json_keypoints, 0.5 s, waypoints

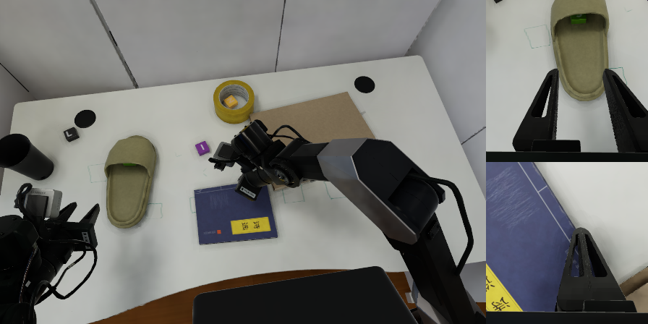R 366 -13 35, 22 37 -90, 84 -54 -1, 0. L 304 301 174, 77 -16 -62, -22 -98 -1, 43. Camera 109 23 770, 38 -6 -92, -15 -99 0
{"right": {"points": [339.6, -57.7, 143.0, 358.0, -7.5, 35.1, 374.9, -18.3, 34.8]}, "left": {"points": [211.8, 321.1, 248.0, 297.2, 270.7, 173.6, 310.9, 332.0, 174.2]}}

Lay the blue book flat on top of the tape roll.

{"right": {"points": [267.4, -126.8, 141.0, 315.1, -64.8, 49.5, 329.4, -78.8, 49.6]}, "left": {"points": [240.6, 242.0, 161.1, 301.3, 172.8, 83.5, 314.8, 187.5, 83.4]}}
